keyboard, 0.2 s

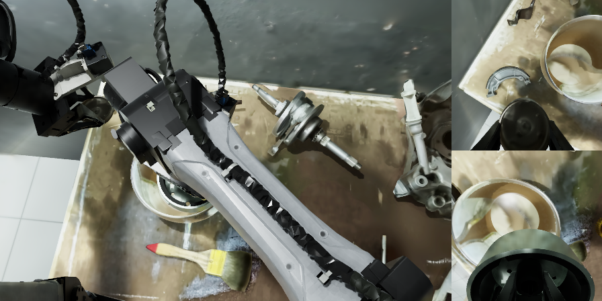R -53 538 167, 2 100 8, 86 3 -51, 29. L -219 520 273, 44 87 20, 41 0 -91, 48. Camera 700, 0 93 36, 100 0 0

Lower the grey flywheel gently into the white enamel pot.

R> a11 f2 w6 x29 L> a15 r1 w6 x45
